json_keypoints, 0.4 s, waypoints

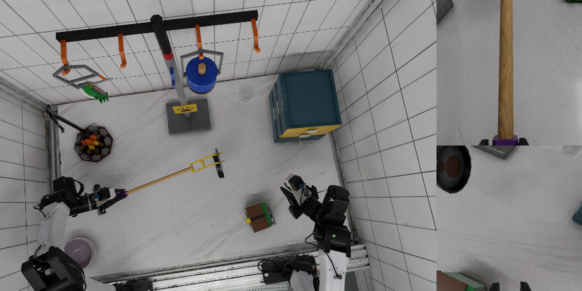R 295 -301 207, 62 44 -64, 53 -85 -7, 17. L 358 263 97, 13 -87 -47, -99 -16 2, 20. Camera 283 -74 1164, 19 -3 -98, -14 -99 0
{"right": {"points": [220.3, -353.8, 284.5, 285.6, -285.0, 208.7, 305.0, -316.1, 206.1]}, "left": {"points": [341.7, 367.8, 153.1, 338.0, 260.0, 97.0, 377.4, 266.4, 96.2]}}

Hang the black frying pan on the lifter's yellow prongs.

{"right": {"points": [193.2, -378.0, 284.2, 264.6, -346.0, 191.3, 270.9, -382.9, 190.9]}, "left": {"points": [342.0, 368.3, 152.8, 343.1, 261.3, 96.5, 371.8, 265.9, 95.9]}}
